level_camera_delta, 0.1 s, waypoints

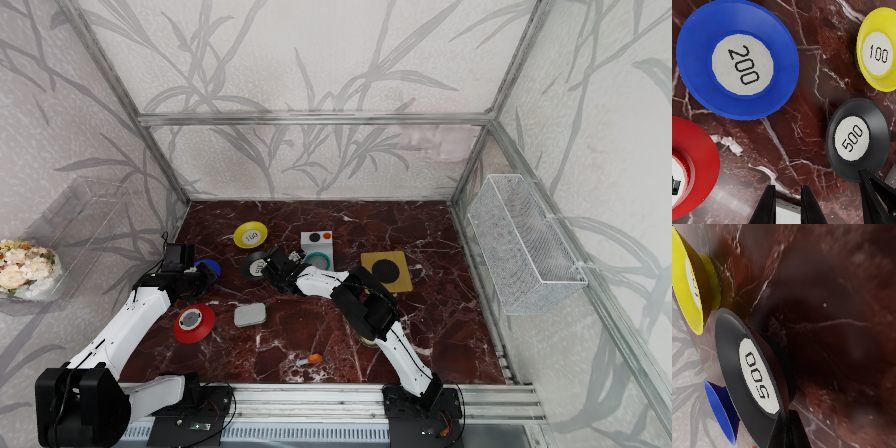R -233 866 478, -54 71 46, 54 71 -46, 3. L -386 782 406, 1 87 49, 68 -36 63, 15. Camera 905, -1 78 63, 100 1 0

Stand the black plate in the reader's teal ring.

R497470503504499505497 L500500500500500500501
